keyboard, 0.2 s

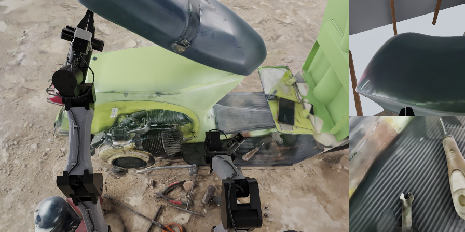R 282 953 483, 63 63 44, 57 1 -82, 9. L -197 338 561, 34 -79 51, 91 41 2, 0. Camera 965, 2 82 58, 100 -3 0

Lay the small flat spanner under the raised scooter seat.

R> r5 x4
